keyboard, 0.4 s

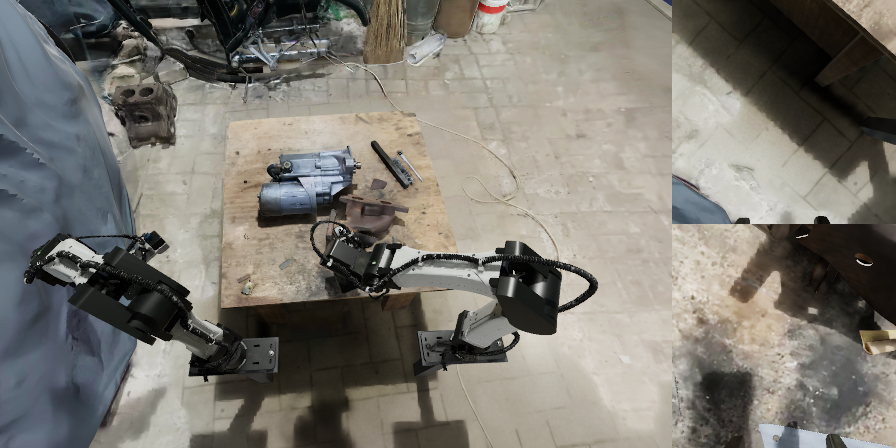R 43 834 329, -17 90 41, 91 -2 42, 37. L -432 808 302, 29 91 31, 75 -1 -66, 29. Camera 900, 1 87 49, 100 -1 0

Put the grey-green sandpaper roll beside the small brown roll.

R> d55 r2 w10 i1 e9 j1 x5 L> x1
